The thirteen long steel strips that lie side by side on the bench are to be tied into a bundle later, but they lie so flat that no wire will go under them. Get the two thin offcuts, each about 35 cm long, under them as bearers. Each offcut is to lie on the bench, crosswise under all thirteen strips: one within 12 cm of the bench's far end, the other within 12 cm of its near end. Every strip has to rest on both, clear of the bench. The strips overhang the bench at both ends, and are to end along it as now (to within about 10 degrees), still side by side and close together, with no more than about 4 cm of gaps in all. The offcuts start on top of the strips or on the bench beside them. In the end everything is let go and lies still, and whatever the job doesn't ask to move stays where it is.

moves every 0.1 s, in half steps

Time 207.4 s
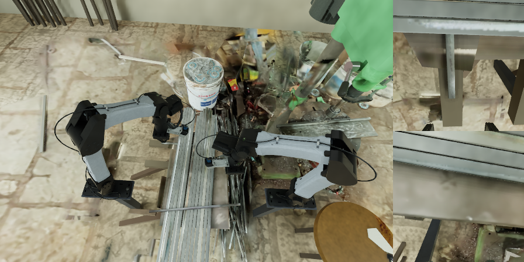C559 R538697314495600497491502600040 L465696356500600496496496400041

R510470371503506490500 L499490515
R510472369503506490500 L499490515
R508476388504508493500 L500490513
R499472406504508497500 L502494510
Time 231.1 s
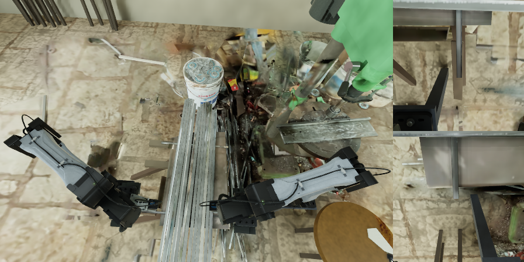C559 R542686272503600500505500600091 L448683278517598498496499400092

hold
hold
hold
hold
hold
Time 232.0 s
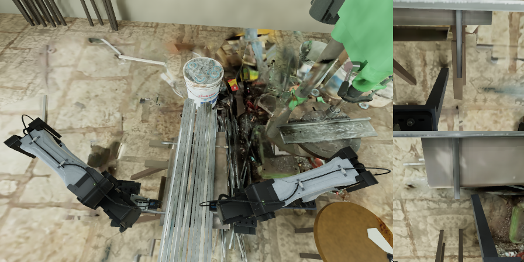C559 R542686272503600500506500600091 L448683278517599498496499400092

hold
hold
hold
hold
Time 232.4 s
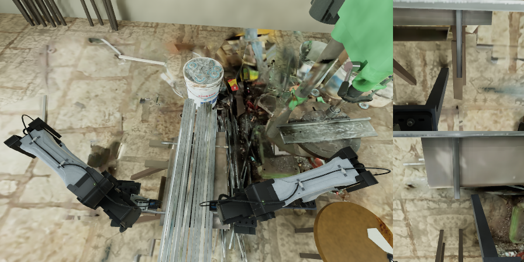C559 R542686272503600500506500600091 L448683278517599498496499400092

hold
hold
hold
hold
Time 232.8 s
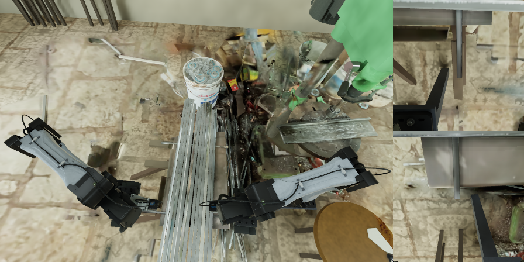C559 R542686272503600500506500600091 L448683278517599498496499400092

done
